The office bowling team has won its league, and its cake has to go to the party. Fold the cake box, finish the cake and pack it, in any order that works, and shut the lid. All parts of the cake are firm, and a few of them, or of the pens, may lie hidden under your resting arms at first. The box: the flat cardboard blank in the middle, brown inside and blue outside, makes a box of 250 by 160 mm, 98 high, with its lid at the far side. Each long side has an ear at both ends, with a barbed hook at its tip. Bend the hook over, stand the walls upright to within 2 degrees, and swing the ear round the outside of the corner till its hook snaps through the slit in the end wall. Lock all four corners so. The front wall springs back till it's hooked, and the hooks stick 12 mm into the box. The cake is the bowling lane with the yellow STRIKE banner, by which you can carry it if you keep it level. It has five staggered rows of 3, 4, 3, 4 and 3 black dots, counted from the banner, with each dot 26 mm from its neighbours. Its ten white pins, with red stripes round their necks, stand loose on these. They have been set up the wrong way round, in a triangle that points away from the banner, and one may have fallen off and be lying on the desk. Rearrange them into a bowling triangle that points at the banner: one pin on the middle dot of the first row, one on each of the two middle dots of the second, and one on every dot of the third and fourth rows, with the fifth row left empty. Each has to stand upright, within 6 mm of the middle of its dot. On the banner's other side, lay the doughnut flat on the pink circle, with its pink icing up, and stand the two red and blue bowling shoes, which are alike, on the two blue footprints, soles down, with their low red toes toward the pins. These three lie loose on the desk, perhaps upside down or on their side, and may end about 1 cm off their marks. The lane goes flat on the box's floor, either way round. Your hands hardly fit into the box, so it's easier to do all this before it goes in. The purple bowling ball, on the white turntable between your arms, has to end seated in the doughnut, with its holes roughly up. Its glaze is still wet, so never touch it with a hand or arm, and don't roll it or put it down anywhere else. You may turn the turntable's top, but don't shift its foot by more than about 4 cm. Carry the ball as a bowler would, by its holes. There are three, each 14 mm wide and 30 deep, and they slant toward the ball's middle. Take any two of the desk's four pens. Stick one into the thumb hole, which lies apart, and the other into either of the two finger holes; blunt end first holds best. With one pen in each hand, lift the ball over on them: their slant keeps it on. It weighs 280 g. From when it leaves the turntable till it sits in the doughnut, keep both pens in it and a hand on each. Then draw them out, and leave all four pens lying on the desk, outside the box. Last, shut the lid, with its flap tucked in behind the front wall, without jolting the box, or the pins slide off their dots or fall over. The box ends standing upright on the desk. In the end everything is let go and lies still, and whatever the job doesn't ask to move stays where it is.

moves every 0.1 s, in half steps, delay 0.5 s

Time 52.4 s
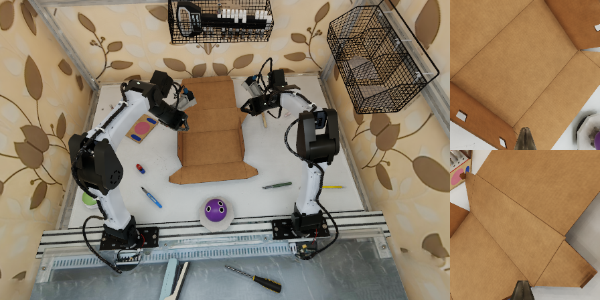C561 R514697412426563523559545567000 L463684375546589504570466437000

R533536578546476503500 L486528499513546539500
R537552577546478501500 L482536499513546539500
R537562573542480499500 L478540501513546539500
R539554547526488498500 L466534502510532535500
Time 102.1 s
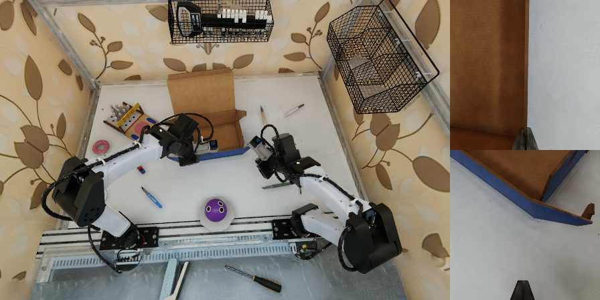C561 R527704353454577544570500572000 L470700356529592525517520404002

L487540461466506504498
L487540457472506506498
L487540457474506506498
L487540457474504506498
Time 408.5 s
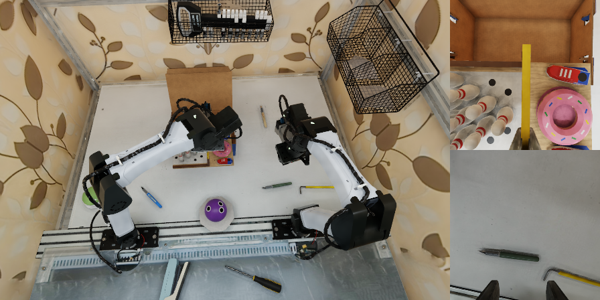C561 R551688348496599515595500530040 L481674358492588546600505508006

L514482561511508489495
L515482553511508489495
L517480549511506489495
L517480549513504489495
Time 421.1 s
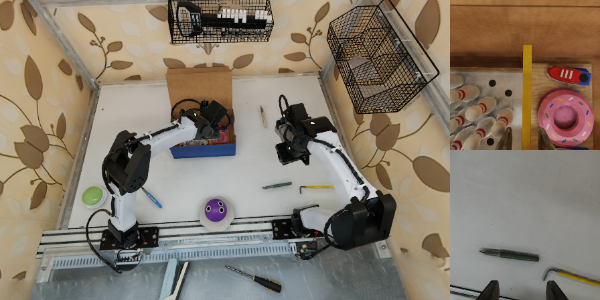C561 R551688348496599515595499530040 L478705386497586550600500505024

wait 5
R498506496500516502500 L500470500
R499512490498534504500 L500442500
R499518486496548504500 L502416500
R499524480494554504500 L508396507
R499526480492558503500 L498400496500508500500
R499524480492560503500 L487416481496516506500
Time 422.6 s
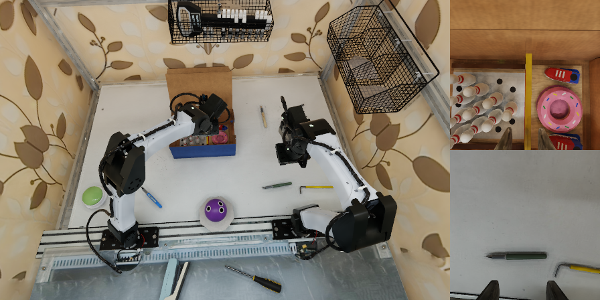C561 R551690346497599515600502510040 L478695386497586550600500505024

R503526478492562501500 L467524452486556523500
R503526478494562502500 L471520456489558521500
R501524478494562502500 L473518456491558519500
R501524478494562502500 L473516458491558519500
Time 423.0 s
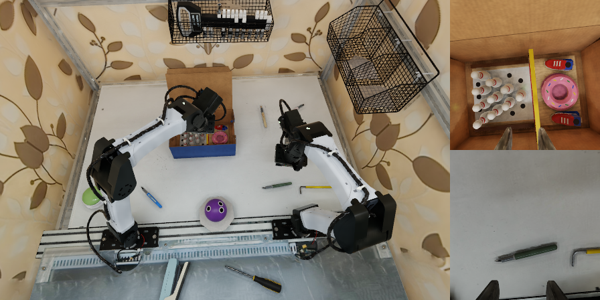C561 R550692344498599512598504482040 L474686380499587549600505492024

R503524478492562501500 L475514460491558517500
R503526478492560499500 L477516460491560517500
R504526476492560499500 L473520456491560519500
R502526476492560499500 L473520454491560519500
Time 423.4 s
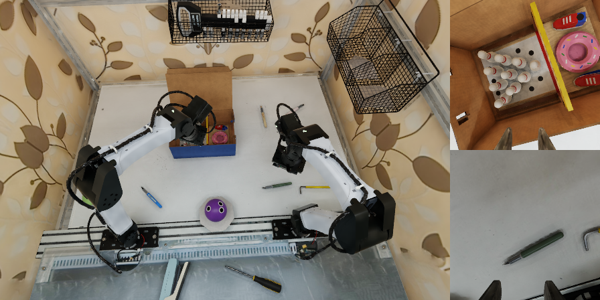C561 R550695341499600509589505455037 L466689371500591542593516467024

R504526476490562501495 L471520456489558519500
R504524476490562501495 L469520456489558519500
R504526470490560499500 L467522452487558521500
R506526464488560497500 L467524448486558523500
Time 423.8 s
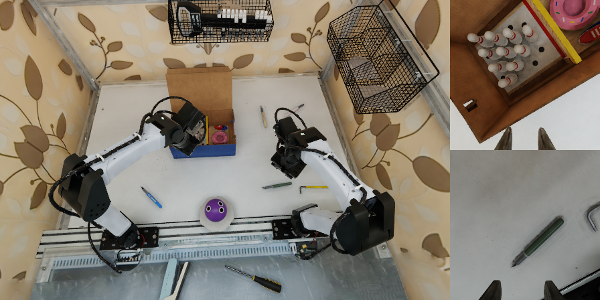C561 R549698339499600506572505431037 L460691363501593537579522443024

R507532460486558497500 L467522448486558523500
R509534460486560497500 L465524448486558523500
R510556465486544495500 L463524447484558523500
R510574469488530493500 L463524447484558523500
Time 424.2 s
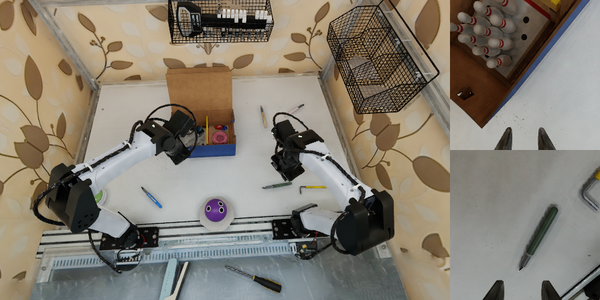C561 R549700337499600505550504414032 L454693355501594533558526423024

R499560488494516500500 L463522447484556523500
R486536507501510508500 L462524445482556523500
R485514515503506508500 L462524445482556523505
R490512503500504506500 L460524443482558523505
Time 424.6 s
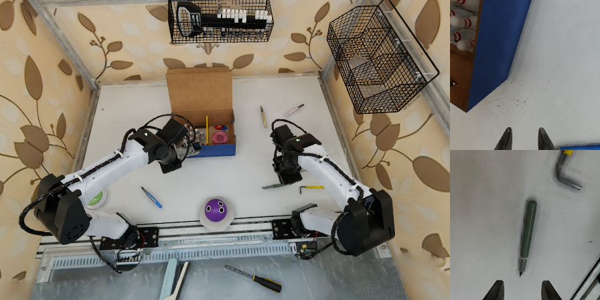C561 R550704333500600500525500403032 L448695347498596529533528410024

R499512492 L460524443482558525500
R501512488494502500500 L458522443482556525500
R503512484492502497500 L458522445482556527500
R503512482492502497500 L458524445482556527500
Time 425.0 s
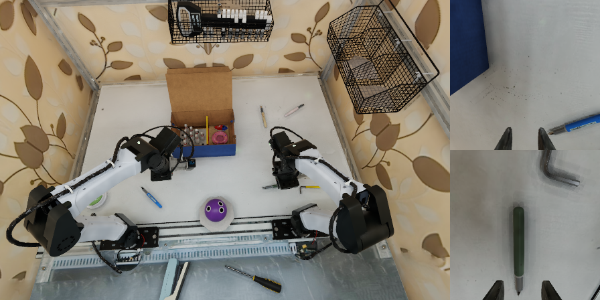C561 R549711332500600500516500401032 L442697339495597525505526403025

R505512482492502497500 L460524443482558525500
R505512482490502497500 L462524443480558525500
R505512482490502497500 L461524455480558523500
R505512482490502497500 L462526465478558523500
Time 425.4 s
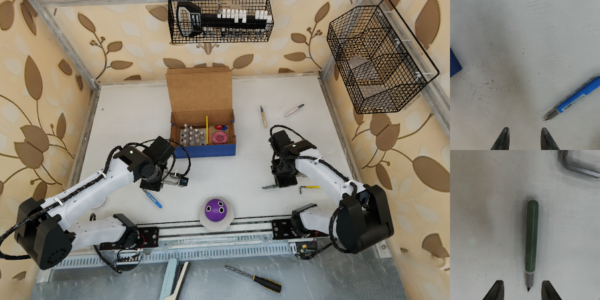C561 R548711334497600503516503401032 L436700331492597522478519404028

R505512482490502497500 L473538478481544517500
R505512482490502497500 L485542485483528511500
R505512482490502497500 L495542492488516505500
R505510482492502497500 L502536498492510501500
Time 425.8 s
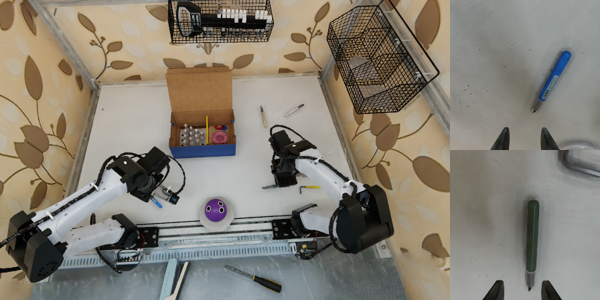C561 R548711334497600503515503401032 L430703324488597520452512413028

R505508484494500498500 L504532500494506502500
R505504488 L504530500494504502500
R503502492 L500520504496504504500
R503502492 L494512506497502508500
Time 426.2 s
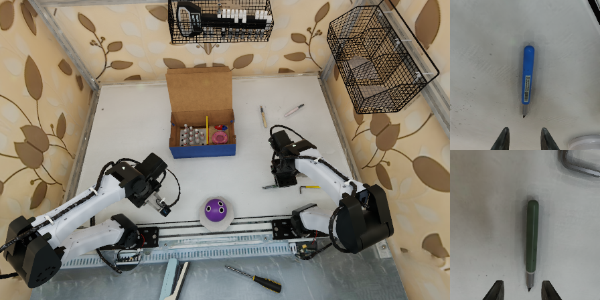C561 R548712334497600502515503401032 L426707320485597516435503424028

R503502492 L487506509499502512500
R503502492 L488506505499500512500
R503502492 L490508501497500510500
R503502492 L494508500495500508500
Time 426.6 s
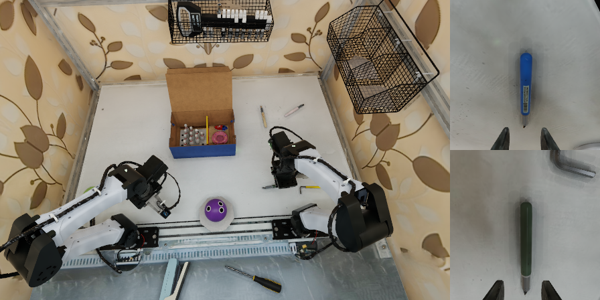C561 R548712333498600500514501401032 L426711320485597517434503425028

R503500492 L494508498494500506500
R502500494 L496510496494500506500
L496510496492500503500
L498510496492500503500
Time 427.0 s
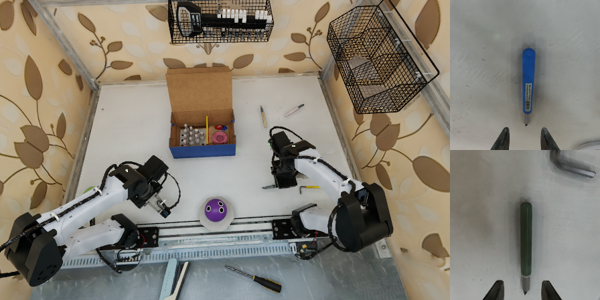C561 R548712333498600500514501401032 L425711322483597519433503426028

L498510494492500503500
L498510494492502503500
L498510494492502503500
L498510494492502503500
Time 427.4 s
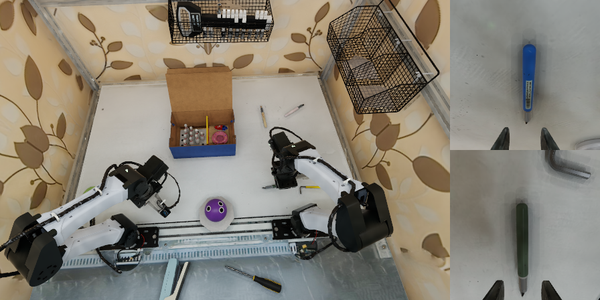C561 R548713332498600499514500401032 L425711322482596520433503426028

L498510494492500503500
L498510494492500503500
L498508496494500504500
L498506496
L498506496
L498506496
L498506496
L498506496
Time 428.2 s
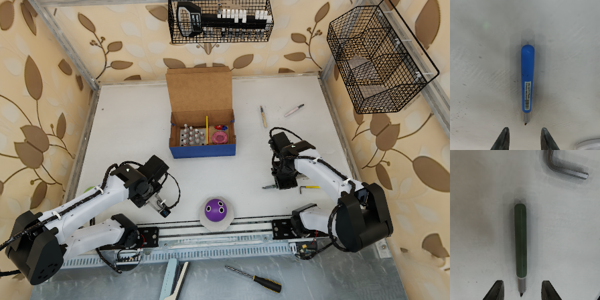C561 R549713332498600499514499401032 L425711322482596519433502426028

L498506496
L498506496
L498506496
L498504496
L500502496
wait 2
R502514504 L500514498
R502524506 L500524498
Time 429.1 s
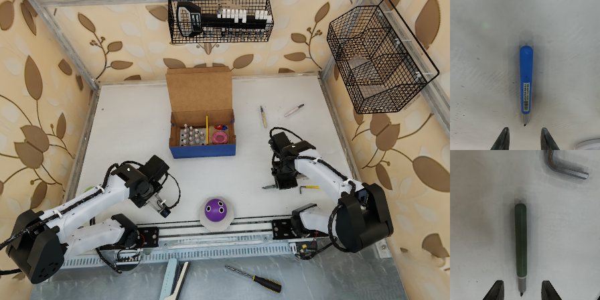C561 R549713332498600499514499401032 L424712322481597518433500426028

R501526508 L502528500
R499526512 L504524502
R499524514 L506518506
R499524512 L506518506
R499522512 L504518504
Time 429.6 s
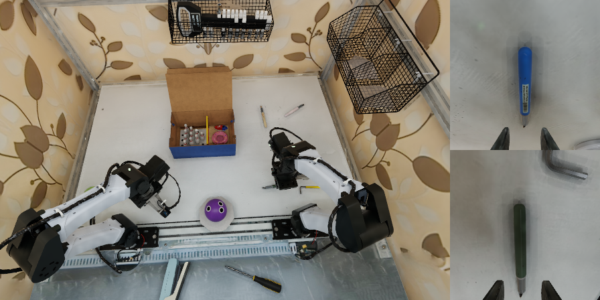C561 R549713332498600499514499401032 L424713321480597517433499426028

R497520512 L504518504
R499522514 L504518504
R499518512 L504514504
R499512512 L504508502
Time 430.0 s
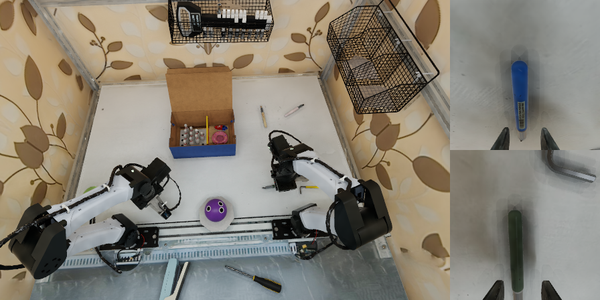C561 R549717331499600498515498401032 L424717321480597516433498426028

R499506512 L504502502
R499504510
R499504508
R501504508
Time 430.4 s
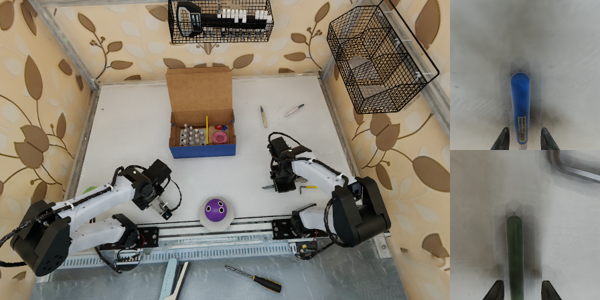C561 R549720331499600498515498401032 L424720321480597516433498426028

R501504508
R501504508
R502504506
R501504508
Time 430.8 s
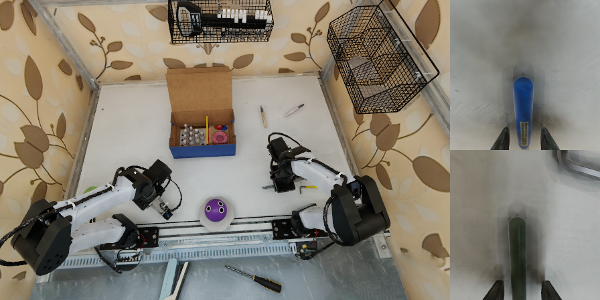C561 R549721332498600499515499401032 L424720321480597517433499426028

R502504506
R502502506
R502502504
R502502504
R502502504
R500502504
R500502504
R500502504
R502502504
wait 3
R500500502500500500475 L500500500500500500479
R500500502500500500475 L500500500500500500479
R500500502500500500489 L500500500500500500489
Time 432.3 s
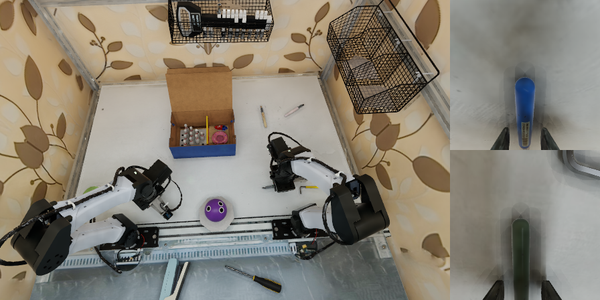C561 R549721332498600499515499401032 L424720321480597517433499425028

hold
hold
hold
L500500500500500500504
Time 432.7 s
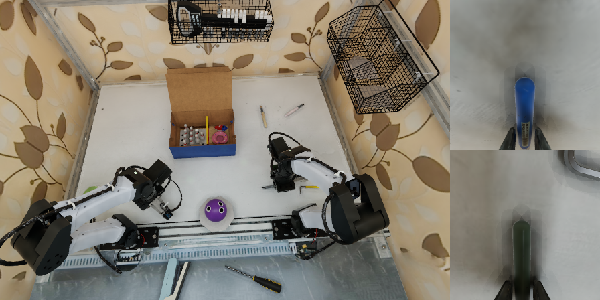C561 R549721333498600499515499401015 L424720321480597517433499425015

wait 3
R505478512500494500500 L508480505500492500500
R510458525500490500500 L517460509500486500500
R523458550502482500500 L535458520500476500500
R530468566502472500500 L544464527502466498500
R536484565498466498500 L543480523500462500500
R536488568498460498500 L541486521502460500500
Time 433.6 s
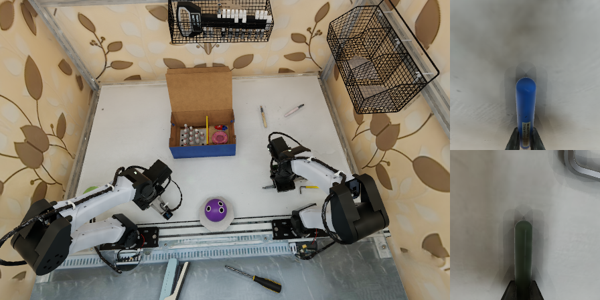C561 R549721333498600499515499401011 L424720321480597517434499425011

R533486576502458500500 L543484523502458498500
R531484576504460500500 L544484525504458496500
R533486578504458500500 L546484525502458496500
R533488580504458500500 L549486523502458498500
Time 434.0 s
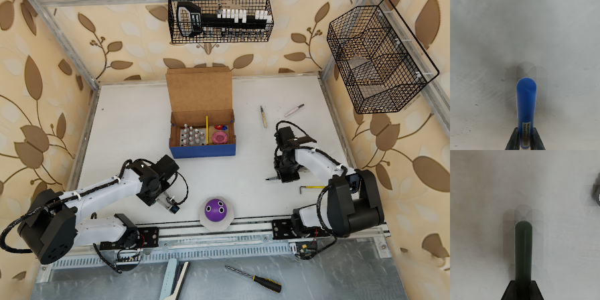C561 R553717341498600500520500402011 L430716324478597515441499419011

R531490578504460500500 L547486521500460498500
R519508551504470500500 L553484524500454498500
R506524526502480500500 L556484526500448498500
R497526510502488500500 L560484526500448498500
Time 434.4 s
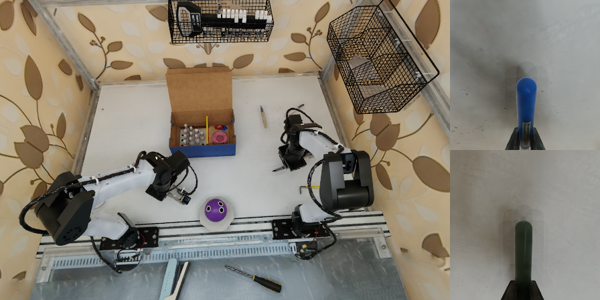C561 R560716353499600498536498407011 L436716328476596511457500410011

R496522506502494500500 L555486522498450498500
R496516502 L543486513498456498500
R496510504 L528498506496468500500
R496506502 L516508499496478500500
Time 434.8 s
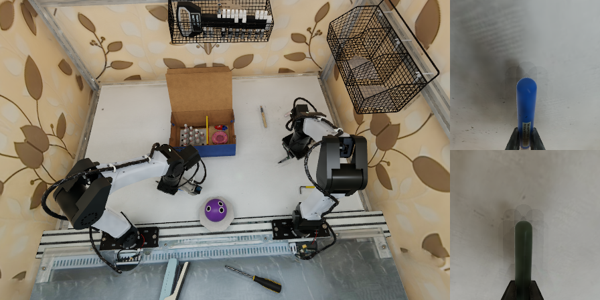C561 R565717363499600498550499413011 L444715332474596507475501403011

R496504500 L508512497496486502500
R496502498 L508512499498490500500
R496502496 L510510503498492498500
R496502496 L510512503
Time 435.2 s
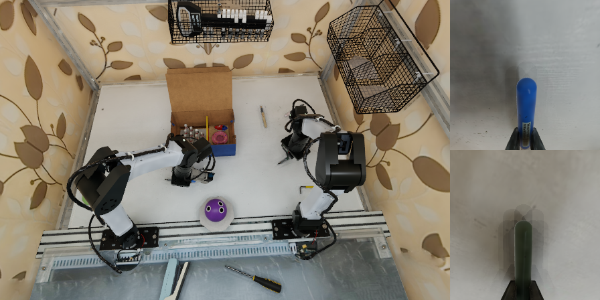C561 R565720364499600499552499415011 L453715337475597503497502400011

R498500496 L508514503
R498500498 L506516502
L504512500
L500508498
